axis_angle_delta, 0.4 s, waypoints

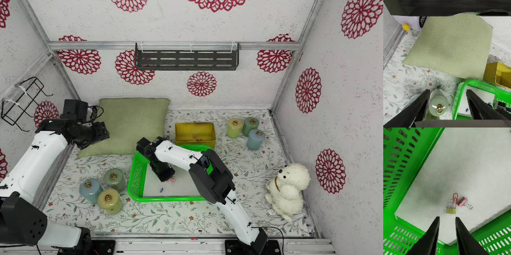R 289 40 43, 8 -3 -100, -77 -64 -4, 29. L 362 292 234, 55 -2 -84, 33 -91 24, 70. Camera -143 -77 861, 67 0 -75, 0 -100 1

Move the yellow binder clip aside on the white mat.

right position: -0.1 -0.3 -0.4; rotation: -0.94 0.12 -0.31 1.2
left position: 0.0 0.0 0.0; rotation: -0.37 0.77 -0.51 0.1; gripper: 7.0
